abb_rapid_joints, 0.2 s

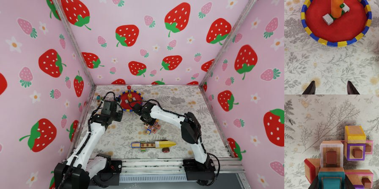R joints 54 124 104 -69 17 84, 288 13 91, 26 -15 -96, -50 -86 0, 31. L joints -12 63 52 -40 2 2, 297 233 193, 61 -17 -77, -27 -96 0, 44. Camera -114 86 904, 63 -2 -78, -2 -100 2
T_ROB_R: MoveAbsJ [54.1,123.5,104.2,-68.8,17.2,84.4], vmax, fine, tool0;
T_ROB_R: g_MoveTo 30.9;
T_ROB_L: MoveAbsJ [-11.9,63.1,52.2,-39.8,1.7,2.4], vmax, fine, tool0;
T_ROB_L: g_MoveTo 43.8;

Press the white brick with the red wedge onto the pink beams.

T_ROB_R: MoveAbsJ [54.4,123.4,102.8,-68.6,17.2,84.3], vmax, fine, tool0;
T_ROB_R: g_MoveTo 0.0;
T_ROB_L: g_MoveTo 44.3;
